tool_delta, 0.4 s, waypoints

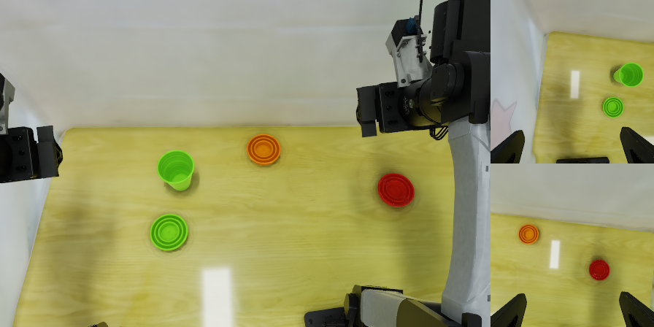R 222 516 348, -6 88 47, 99 -1 14, 92. L -321 524 270, -3 90 43, 99 -3 13, 92. Camera 820, 0 89 45, 100 0 0

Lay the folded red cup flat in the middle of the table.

R475515537497499506500
